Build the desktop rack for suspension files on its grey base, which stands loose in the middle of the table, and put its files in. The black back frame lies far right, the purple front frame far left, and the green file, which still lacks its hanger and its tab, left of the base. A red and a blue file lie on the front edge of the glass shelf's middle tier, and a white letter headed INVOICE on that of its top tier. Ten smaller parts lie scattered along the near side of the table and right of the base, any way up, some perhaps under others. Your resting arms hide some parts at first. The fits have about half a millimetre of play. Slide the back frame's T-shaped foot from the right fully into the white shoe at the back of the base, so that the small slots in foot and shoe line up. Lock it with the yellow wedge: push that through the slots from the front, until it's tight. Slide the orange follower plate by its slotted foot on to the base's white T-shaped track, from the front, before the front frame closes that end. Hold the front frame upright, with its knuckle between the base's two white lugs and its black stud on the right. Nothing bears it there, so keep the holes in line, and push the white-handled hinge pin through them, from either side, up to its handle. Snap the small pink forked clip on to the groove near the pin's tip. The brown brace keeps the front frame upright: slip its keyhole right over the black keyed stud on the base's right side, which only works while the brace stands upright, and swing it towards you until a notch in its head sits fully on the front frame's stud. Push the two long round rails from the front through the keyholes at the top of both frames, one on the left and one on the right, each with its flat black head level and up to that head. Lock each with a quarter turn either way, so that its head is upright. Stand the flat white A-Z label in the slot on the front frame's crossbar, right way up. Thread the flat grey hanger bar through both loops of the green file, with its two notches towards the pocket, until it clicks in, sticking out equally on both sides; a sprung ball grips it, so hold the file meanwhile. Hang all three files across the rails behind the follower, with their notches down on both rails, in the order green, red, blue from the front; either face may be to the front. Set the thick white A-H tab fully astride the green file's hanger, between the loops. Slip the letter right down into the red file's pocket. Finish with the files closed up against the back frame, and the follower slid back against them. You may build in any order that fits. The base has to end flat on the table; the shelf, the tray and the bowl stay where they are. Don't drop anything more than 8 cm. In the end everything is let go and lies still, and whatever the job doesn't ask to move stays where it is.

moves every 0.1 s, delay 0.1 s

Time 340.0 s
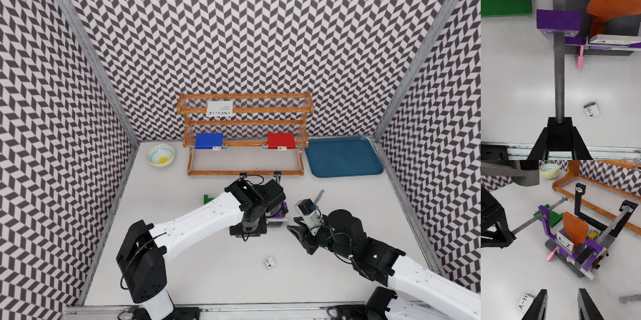C549 R533675339437551558570506571032 L500682336498599516600501505022

L501499511
L501500511
L501500510
L501500509
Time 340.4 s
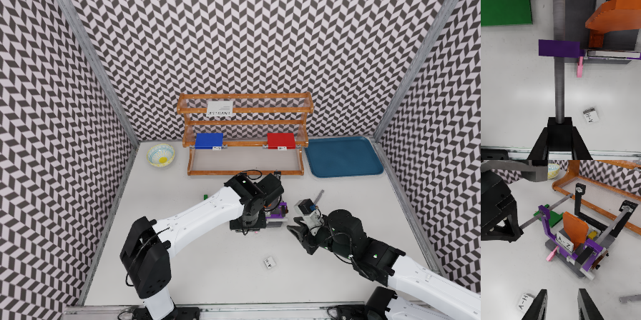C549 R533675339437551558570506571032 L500682340498599516600501505022

L501500508
L501500507
L501500506
L501500505
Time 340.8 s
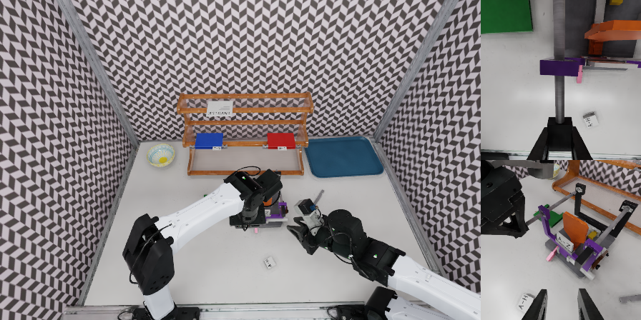C549 R533675339437551558570506571032 L499682343498599516600501505022

L501499505500499499490
L501499504
L501499502
hold
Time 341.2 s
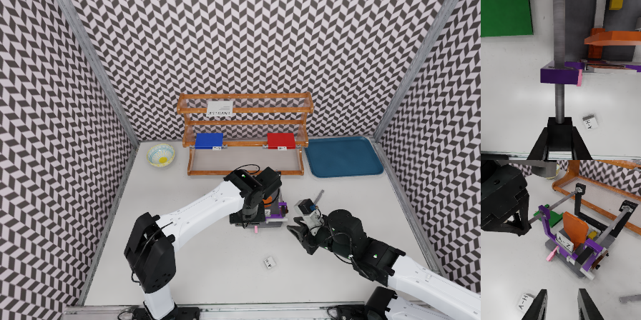C549 R533675339437551558570506571032 L499682344498599516600501505022

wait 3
L501500502
L500500503500501500490
L500500503
L499500503
L499500503
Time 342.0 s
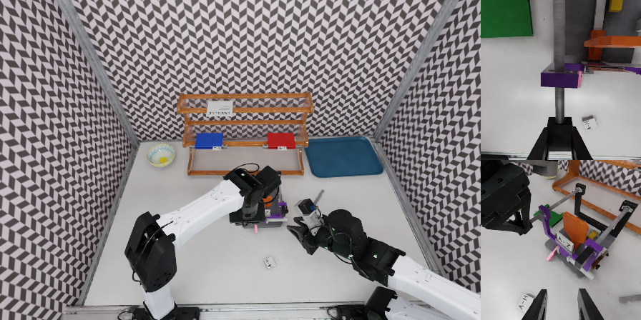C549 R533675339437551558570506571032 L499682345498599516600501505022

L500500504
L500500504
L500500504
L499501504
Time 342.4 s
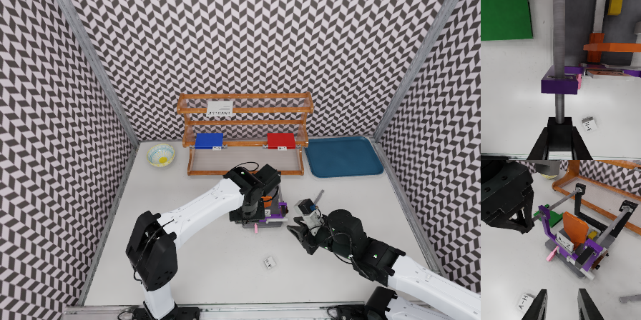C549 R533675339437551558570506571032 L499682346498599516600501505022

L499501504501501500490
L499501504
L499501503
L499501504
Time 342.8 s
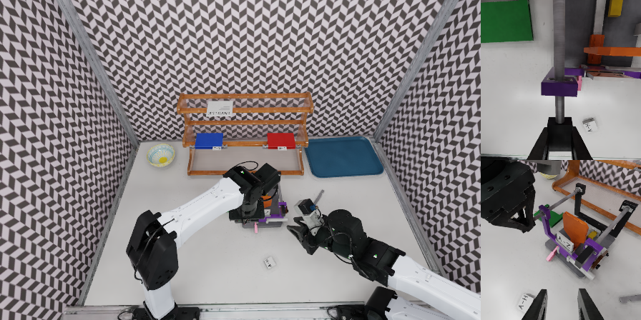C549 R533675339437551558570506571032 L499682347498599516600501504022

L499501505
L499501506
L499501507
L499501508
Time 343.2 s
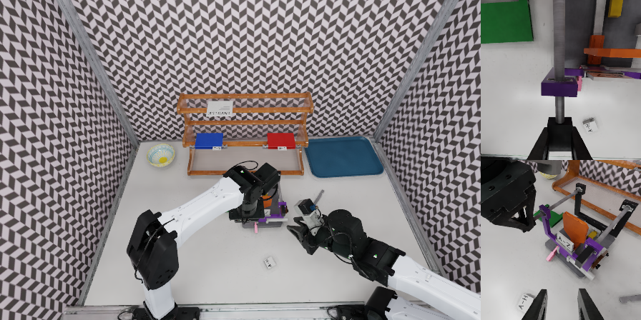C549 R533675339437551558570506571032 L499682347498599516600501504022

L499501509
L499501510
L499501511
L499501512
